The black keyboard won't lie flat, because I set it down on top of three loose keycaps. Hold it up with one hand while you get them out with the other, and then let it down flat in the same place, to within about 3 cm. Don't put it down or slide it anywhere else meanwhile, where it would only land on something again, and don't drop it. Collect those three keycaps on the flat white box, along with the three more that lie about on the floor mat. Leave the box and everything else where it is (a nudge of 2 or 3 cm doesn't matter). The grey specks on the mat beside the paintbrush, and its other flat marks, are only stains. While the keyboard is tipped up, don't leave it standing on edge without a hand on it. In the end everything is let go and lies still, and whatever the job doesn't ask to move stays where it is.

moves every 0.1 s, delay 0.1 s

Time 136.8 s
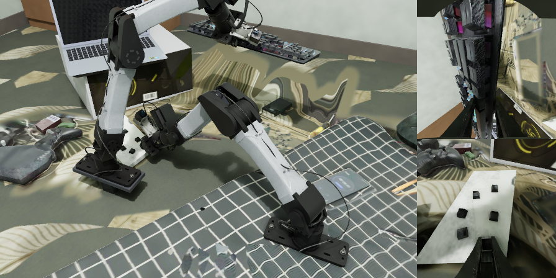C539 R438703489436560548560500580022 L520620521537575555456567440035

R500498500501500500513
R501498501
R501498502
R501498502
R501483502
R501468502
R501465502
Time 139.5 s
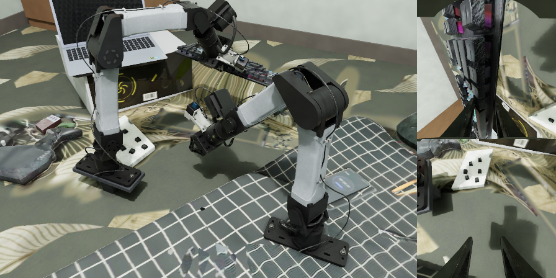C539 R490679459449573546568501573052 L508641513530582549449557436035

R541478488501504500500 L479531490495500501490
R541479488501503500500 L478531493495500501490
R540478488501503499500 L478532494495500502490
R540479487501503499500 L478534495495501502490
R539479487502503499500 L478535496495501502490
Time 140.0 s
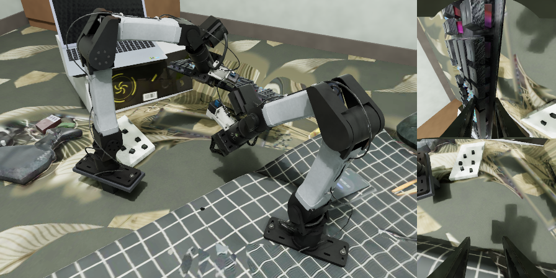C539 R506673451453576546571502570055 L500654511527584546450554432035

R540479487502502499500 L479537497495502503490
R539480487501502499500 L479537498495502503490
R539481486 L480537498495503503490
R538481485502501499500 L480537497495503503490
R538482484502501499500 L481538496494503503490
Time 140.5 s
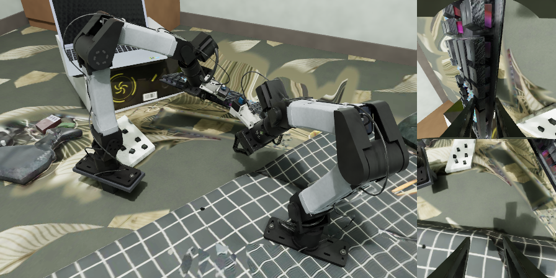C539 R523667444457578546575502566055 L493668513525586544450551430035

R537481485502501499500 L484537495494504503490
R536480486502500499500 L486536495494504503490
R535477488503500499500 L489536493494504503490
R522476497506498499500 L492531491493504504490
R509476506509497500500 L492537490493503504490
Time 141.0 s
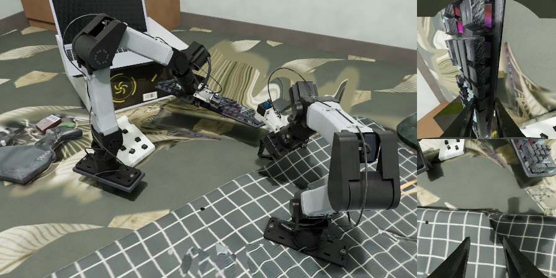C539 R538664435461582542578504563055 L489675515525586545450551430035

R502481507508497500500 L493543491493503504490
R502484506506499500500 L492549490492503504490
R503484506505501500500 L490549488492503506490
R503484506505501501500 L491542487492503505490
R503485506504501501500 L493535488493503505490
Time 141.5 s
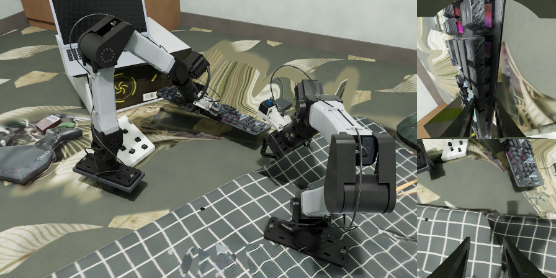C539 R538664436460581543575502566055 L489684515525586544449551430035

R503485506504501501500 L495531490493503504490
R503485506504502500500 L495527490494503504490
R504485506504502500500 L494529488493503504490
R504485506504502500500 L494530488493502504490
R504485506504502500500 L494530488493502504490
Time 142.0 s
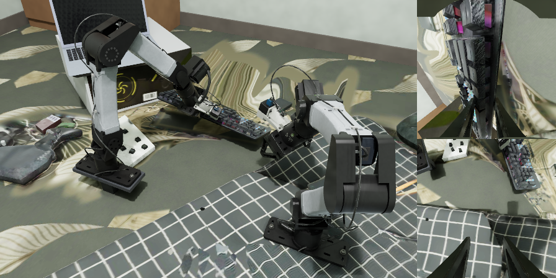C539 R537663436459581543575503566055 L489686516526586545449551431035

R504485506504502500500 L493531487493502504490
R504485506504502500500 L493531487493502504490
R503488505504502500500 L494530487493502504490
R503490504503502500500 L493528486493502504490
R503490504503502500500 L493525486493502504490
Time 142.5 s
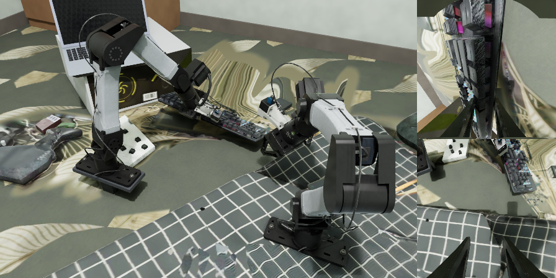C539 R538662436459580544575502566055 L490689516526586545449551431035

R503491504503502500500 L493524486493502504490
R503491504503502500500 L493523487493502504490
R503491504503502500500 L493523487493502504490
R503491504503502500500 L493523487493502504490
R503491504503502500500 L493522487493502504490
R502492503 L494522487493502504490
R502495502 L494519487494502503490
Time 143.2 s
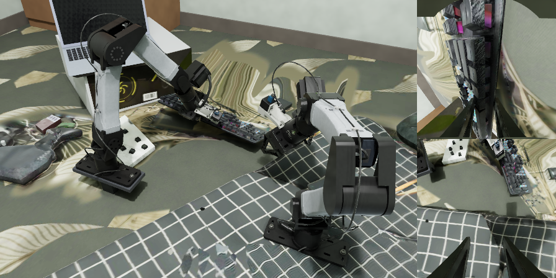C539 R538661437460579546575500566055 L489691516525586544449550430035

R501498501 L495516489495502503490
L495515489495502503490
L496514490495502502490
L496514490495502502490
L496514490495502502490
L496514490495502502490
L496514490495502502490
L496512491496502502490
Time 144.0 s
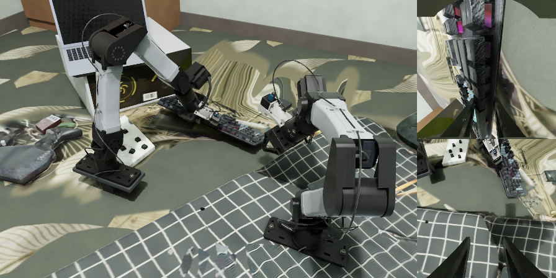C539 R538660437460579547576500565055 L489693515524587542448548429035

L497509493497501502490
L498504496
L498504497
L498504497
L498504497
L498504497
L498504497
L499504497
L499504497
L499504497
L499504497
L497510495504501497490
L495517492508500494490
L492521490511500493490
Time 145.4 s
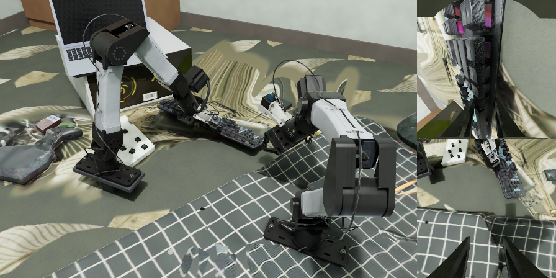C539 R538660437460579547576500565055 L488696514529584545450553432035

L491521489511499493490
L493517490507499496490
L494515492506499497490
L494515492507499497490
L494514492506499497490
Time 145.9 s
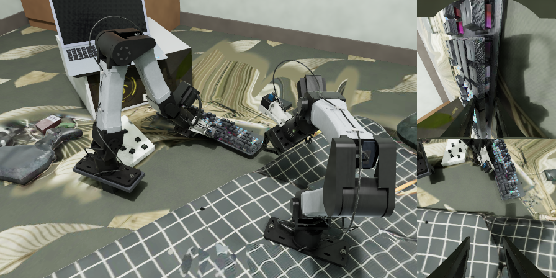C539 R538660437460579547576500565055 L487701512537574556456567440035

L495511493504498498507
L496508494503498499500
L497506495502498499514
L497505496502498499500
L497506496501498499500
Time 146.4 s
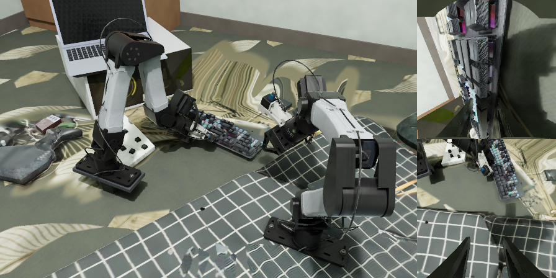C539 R538660437460579547576500565055 L488702513541566563461575447048

L496509495500498500495
L497507495499499500504
L498506496498499501505
L498505497497499502510
L498505497497498502506
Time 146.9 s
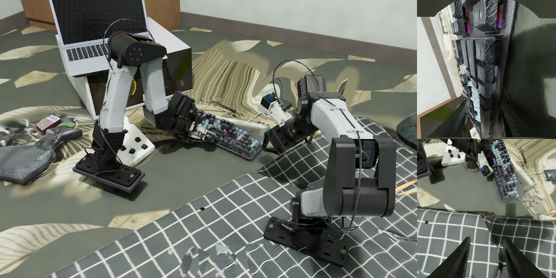C539 R538660437460579547576500565055 L488702513542565564462576448053

L499504499497498502510
L499504499497498502508
L499505499496499503511
L498506499496499503508
L498507498496499503500
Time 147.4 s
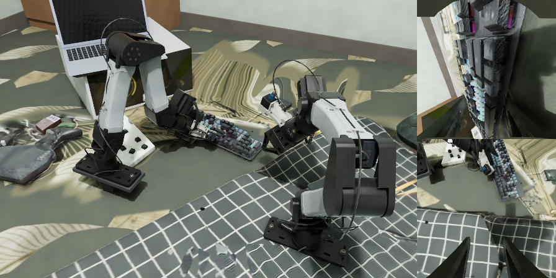C539 R538660437460579547576500565055 L488701514541565564462576447071

L498508496496499502500
L498508496496499502500
L498508496496499502500
L498508496496499502500
L498508496496499502500
